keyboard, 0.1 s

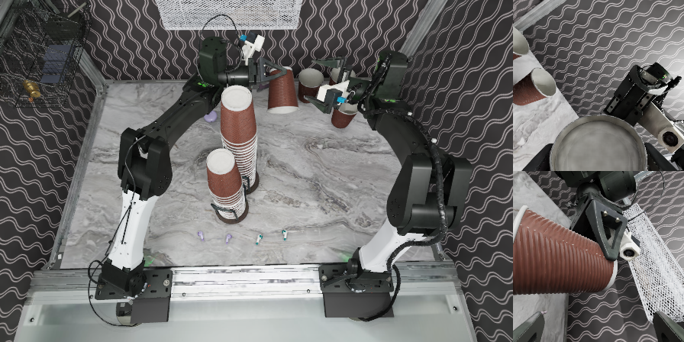R 149 540 520, -91 12 41, 11 -86 50, 90. L 65 554 550, 100 5 8, 8 -88 -46, 66. Camera 830, 0 90 43, 100 0 0

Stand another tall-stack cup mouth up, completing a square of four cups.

R> a3 r1 s3 i1 L> k10 l1 x2
